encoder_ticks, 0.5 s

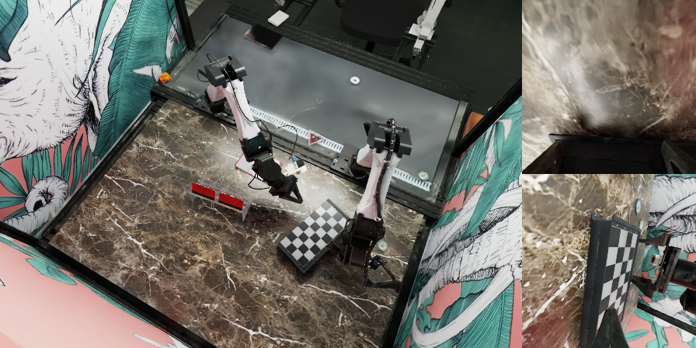R joints 54 115 69 9 -26 -108, 238 167 84, 6 83 -55, 5 55 83, 0. L joints 14 104 65 -58 4 -58, 282 357 30, -10 -11 -99, 94 -33 -6, 93. Camera 687 270 1150, -40 -22 -89, -47 88 -1
2667,3355,2827,2148,1755,819,0,2207,3231,2793,1391,2098,1392,93

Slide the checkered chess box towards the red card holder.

2667,3355,2827,2148,1755,819,0,2201,3172,2840,1314,2125,1329,94
